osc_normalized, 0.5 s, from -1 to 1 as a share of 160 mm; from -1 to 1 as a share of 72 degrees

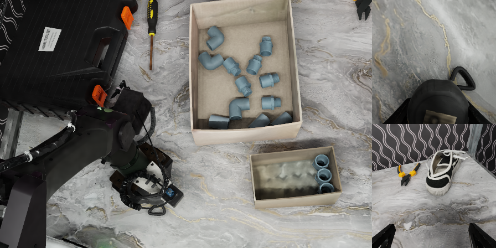R 391 -335 97, 91 -12 -39, -18 -97 -13, 95. L 183 201 24, -21 -22 -95, -80 60 4, 68. Camera -1 -5 868, 35 16 -92, 6 -99 -15

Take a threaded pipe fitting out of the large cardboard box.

[0.000, 0.000, 0.000, 0.000, 0.000, 0.000, -1.00, 0.003, 0.000, 0.000, 0.002, -0.003, -0.002, -0.97]
